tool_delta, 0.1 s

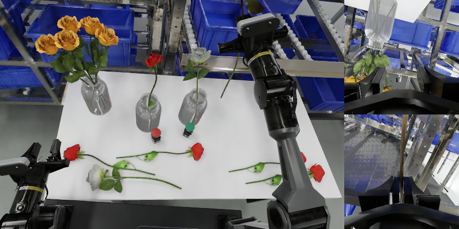R 231 333 469, -13 1 99, -93 34 -13, 5. L -299 635 208, -8 24 97, -97 22 -13, 48. Camera 845, 11 88 47, 99 -13 0

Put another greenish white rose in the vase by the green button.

R463544491491482502495 L500500500500500500501
